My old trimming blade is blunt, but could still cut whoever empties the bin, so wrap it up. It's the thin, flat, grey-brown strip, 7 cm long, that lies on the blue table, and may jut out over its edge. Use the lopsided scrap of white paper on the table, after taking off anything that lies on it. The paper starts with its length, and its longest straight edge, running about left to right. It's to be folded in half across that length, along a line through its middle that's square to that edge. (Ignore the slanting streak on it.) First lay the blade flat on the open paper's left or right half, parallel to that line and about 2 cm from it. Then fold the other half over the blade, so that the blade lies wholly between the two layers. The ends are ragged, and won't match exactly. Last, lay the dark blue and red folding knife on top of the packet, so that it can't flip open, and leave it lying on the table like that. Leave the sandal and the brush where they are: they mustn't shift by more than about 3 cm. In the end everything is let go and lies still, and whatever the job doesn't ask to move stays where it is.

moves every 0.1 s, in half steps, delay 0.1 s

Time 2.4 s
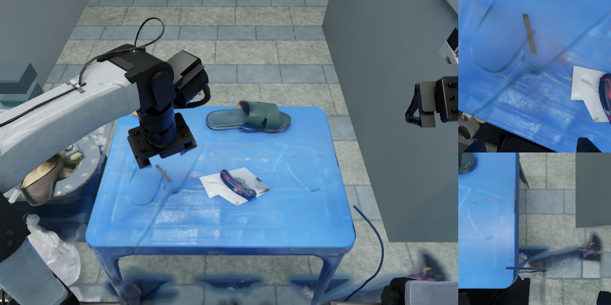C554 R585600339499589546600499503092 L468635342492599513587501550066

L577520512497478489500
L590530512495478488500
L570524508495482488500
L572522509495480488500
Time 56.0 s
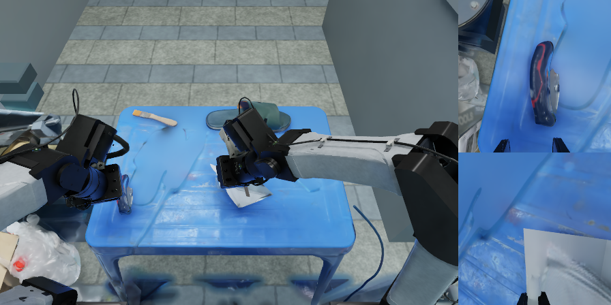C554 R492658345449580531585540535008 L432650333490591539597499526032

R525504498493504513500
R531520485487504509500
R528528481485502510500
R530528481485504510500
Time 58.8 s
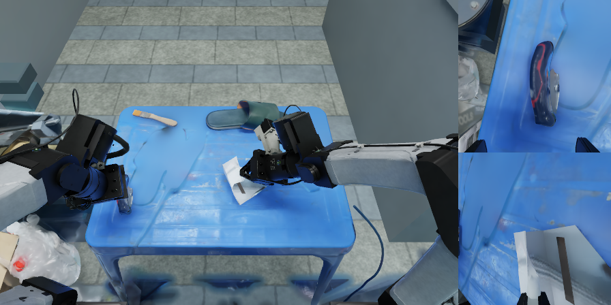C554 R506659348432567530573565520008 L432650333490591539597499526065

R516502502494502509500
R516502502494502509500
R518502503494502509500
R518504503494502507500
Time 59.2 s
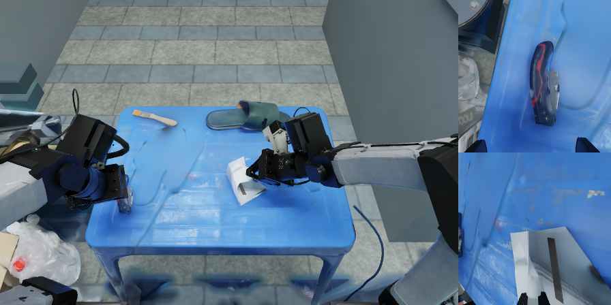C554 R510660349431566530571568515008 L432650333490591539597499526065

R517506505494502507500
R517508505495502505500
R519512505493502502500
R522520504491502502500
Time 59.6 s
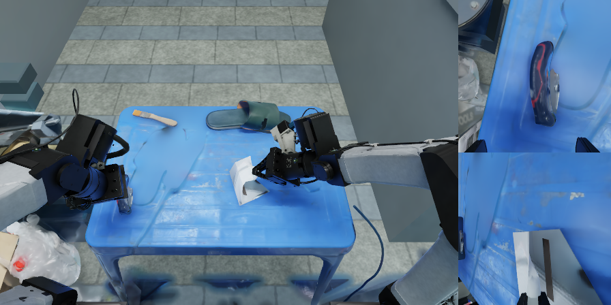C554 R513660350430564530570571512008 L432650333490591539597499526065

R524526502492500500500
R525536500488500499500
R521544497486498496500
R518544494489496495500
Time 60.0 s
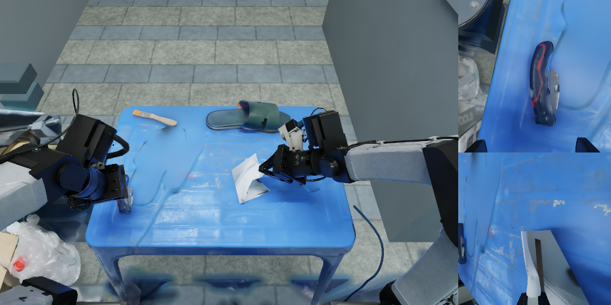C554 R518662352430565530569572506008 L432650333490591539597499526065

R513536497491496495500
R511532499493496496500
R509532498492496498500
R508530500494494498500
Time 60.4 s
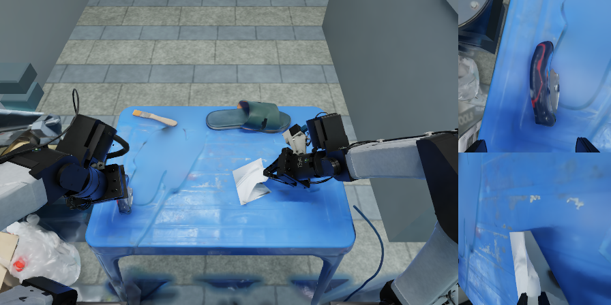C554 R520666352431567528570572503008 L432650333490591539597499526065

R508528502494494498500
R506526502495494497500
R501518502
R497510505
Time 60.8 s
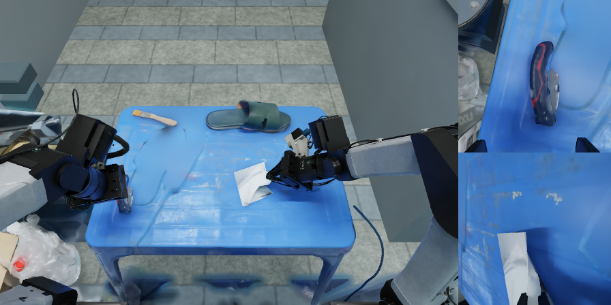C554 R522669351431568525570571501008 L432650333490591539597499526065

R495506509
R495506509
R495506509
R496504507
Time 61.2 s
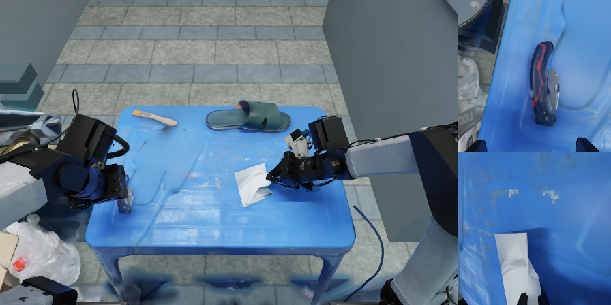C554 R522669351431568524571571501008 L432650333490591539597499526065

R496500507
R499500504
R499500504
R500500500
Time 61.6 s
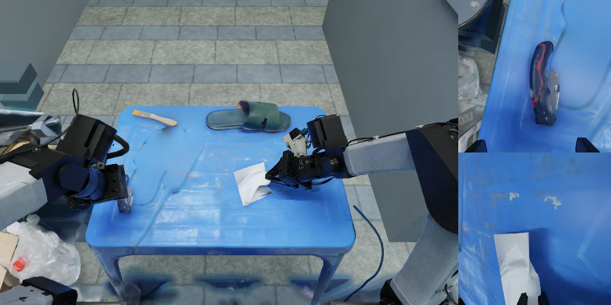C554 R521669352431568524571571503008 L432650333490591539597499526065

hold
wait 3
R500500500500502500518 L501524519500498500500
R500500500500502500518 L500546537500496500500
R500500500500502500511 L499548529
